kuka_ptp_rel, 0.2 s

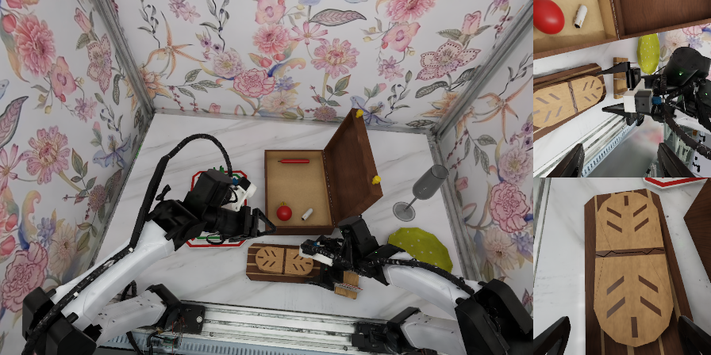R joints 34 74 26 -11 -35 -41, 165 -75 50, 2 70 -72, 100 -7 -5, 90. L joints -34 62 52 -39 36 -45, 185 64 219, 13 -79 -60, -11 -62 78, 62. Camera -101 41 899, 54 4 -84, 9 -100 2

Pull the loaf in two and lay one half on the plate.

R: PTP_REL {A1 0.05, A2 0.17, A3 -0.20, A4 0.41, A5 -0.03, A6 0.24}
R: GRIP(90.0)
L: PTP_REL {A1 -2.03, A2 0.95, A3 -1.86, A4 3.06, A5 -0.40, A6 6.78}
L: GRIP(67.8)
